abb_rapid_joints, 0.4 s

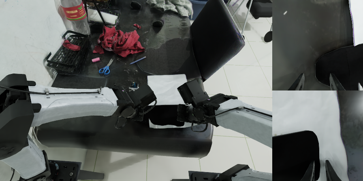R joints 28 81 39 -31 10 31, 252 -211 37, 32 -3 -95, -8 -100 0, 22. L joints -56 109 68 -36 -14 -48, 253 19 31, 33 -4 -94, -10 -99 0, 45. Camera 3 -30 615, 53 6 -84, 7 -100 -3
T_ROB_R: MoveAbsJ [27.7,81.4,38.8,-31.2,10.1,30.7], vmax, fine, tool0;
T_ROB_R: g_MoveTo 21.5;
T_ROB_L: MoveAbsJ [-55.5,108.8,67.7,-35.9,-14.2,-48.2], vmax, fine, tool0;
T_ROB_L: g_MoveTo 45.2;

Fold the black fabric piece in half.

T_ROB_R: MoveAbsJ [28.6,79.5,42.5,-37.0,10.4,31.8], vmax, fine, tool0;
T_ROB_R: g_MoveTo 21.9;
T_ROB_L: MoveAbsJ [-54.4,105.9,70.1,-40.8,-13.9,-46.9], vmax, fine, tool0;
T_ROB_L: g_MoveTo 45.8;
